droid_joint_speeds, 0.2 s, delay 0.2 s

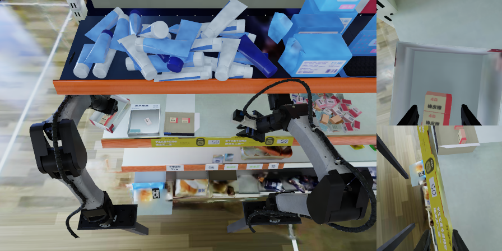R joints 5 77 62 -57 -35 -70, 267 -189 109, 19 60 -78, 98 -20 9, 27. L joints 6 106 80 -43 7 25, 427 336 42, 38 -9 -92, -33 -94 -5, 49. Camera -111 25 824, 49 -3 -87, -3 -100 1

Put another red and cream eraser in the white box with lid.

[0.00, 0.00, 0.00, 0.00, 0.00, 0.00, 0.71, 0.00, -0.01, -0.02, 0.01, 0.00, 0.00, 0.47]
